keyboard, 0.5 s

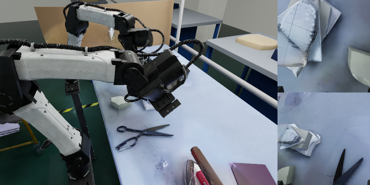R 81 355 469, 36 66 66, 56 41 -72, 94. L -15 420 718, 15 98 -8, -69 5 -72, 94. Camera 570, 0 59 81, 100 0 0

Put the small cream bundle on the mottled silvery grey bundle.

L> a79 f50 s16 k1 e1 j3
